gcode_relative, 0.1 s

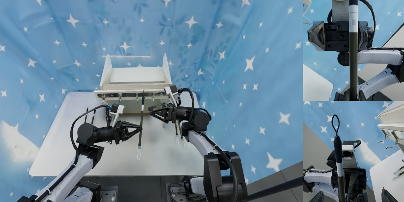R 247 -51 356, 6 99 12, 77 4 -64, 67. L 191 5 320, 7 -99 13, -76 3 64, 10. Camera -120 -27 849, 65 -4 -76, -5 -100 1

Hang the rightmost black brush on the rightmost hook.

T1 G91 G1 X0.0 Y0.0 Z0.0 A0.0 B0.0 C0.0 S67.1
T2 G91 G1 X0.4 Y-0.3 Z0.2 A0.0 B0.0 C0.0 S0.0
